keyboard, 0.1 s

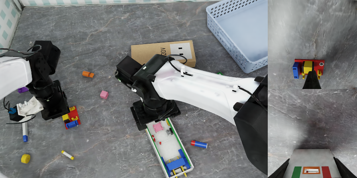R 1 681 263, 1 100 -1, 93 0 36, 72. L -275 669 292, -3 100 -3, -37 2 93, 0. Camera 713, -8 88 47, 100 9 0

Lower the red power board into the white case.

R> d4 w2 e4 x10
